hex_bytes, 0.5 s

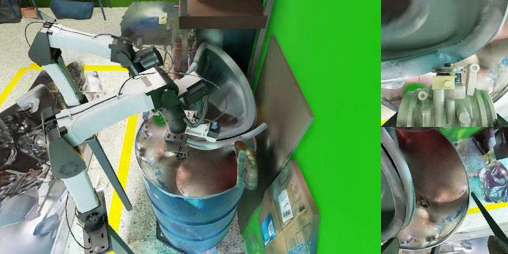R -10 568 414, 25 97 6, -24 12 -96, 91. L -131 652 669, 39 91 -15, -28 -3 -96, 77. Camera 858, 0 77 64, 100 0 0

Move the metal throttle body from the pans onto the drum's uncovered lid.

80080080080080080000055495A99B83D7F47A748D
